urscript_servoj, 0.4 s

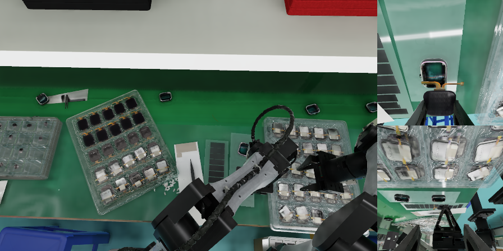R joints -36 99 77 -87 -23 49, 230 -242 127, -1 50 -87, -100 0 1, 53. L joints -49 108 77 -59 1 -44, 219 -105 54, -2 -1 -100, -9 -100 1, 34. Camera 41 58 836, 44 3 -90, 3 -100 -2
servoj([-0.6369, 1.7309, 1.3421, -1.5183, -0.4078, 0.8638]) # right
rq_move(109) # right
servoj([-0.8589, 1.8814, 1.3381, -1.0338, 0.0212, -0.7672]) # left
rq_move(162) # left

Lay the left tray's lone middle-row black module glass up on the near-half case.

rq_move(108) # right
servoj([-0.8517, 1.8778, 1.3485, -1.0537, 0.0021, -0.7690]) # left
rq_move(173) # left
